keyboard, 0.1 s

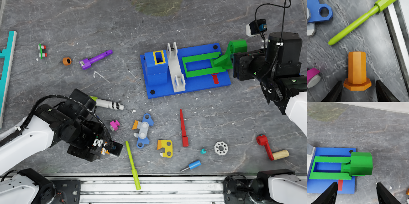R 265 673 366, -13 69 71, 98 -1 19, 62. L -150 791 125, 34 93 -13, -34 -1 -94, 53. Camera 815, 1 95 32, 100 -1 0

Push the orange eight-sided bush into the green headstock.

L> x9
